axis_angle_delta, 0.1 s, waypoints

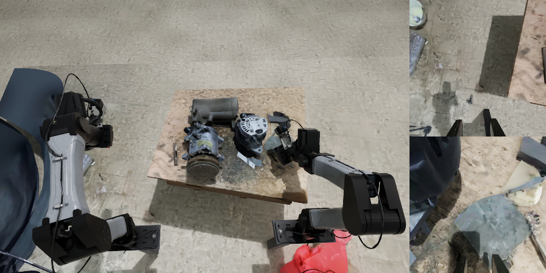R 316 -276 52, 61 21 -77, 41 -91 7, 24. L 277 364 239, 42 0 -91, 0 -100 0, 26. Camera -122 48 901, 51 -2 -86, -4 -100 0

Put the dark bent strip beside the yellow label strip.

right position: -0.7 1.3 -0.6; rotation: 0.25 0.02 0.97 6.1; gripper: 2.4
left position: 0.2 0.0 1.0; rotation: -0.12 -0.99 -0.07 2.0; gripper: 2.6
